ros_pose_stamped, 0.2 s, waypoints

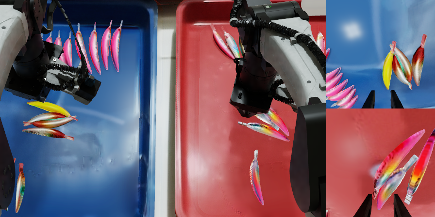R 454 -160 20, -1 0 -100, -95 30 1, 31. L 466 210 53, 1 1 -100, -94 33 -1, 23. Camera 10 3 859, 46 -1 -89, -1 -100 0
right_pose: {position: {x: 0.4536, y: -0.1595, z: 0.0199}, orientation: {x: 0.591, y: -0.807, z: -0.002, w: 0.004}}
right_gripper: {position: 0.0305}
left_pose: {position: {x: 0.4658, y: 0.2104, z: 0.0531}, orientation: {x: -0.578, y: 0.816, z: -0.001, w: 0.009}}
left_gripper: {position: 0.0226}

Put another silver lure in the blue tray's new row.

right_pose: {position: {x: 0.4536, y: -0.1607, z: 0.0208}, orientation: {x: 0.591, y: -0.807, z: -0.001, w: 0.004}}
right_gripper: {position: 0.0308}
left_pose: {position: {x: 0.4622, y: 0.2092, z: 0.0462}, orientation: {x: -0.569, y: 0.823, z: 0.006, w: -0.003}}
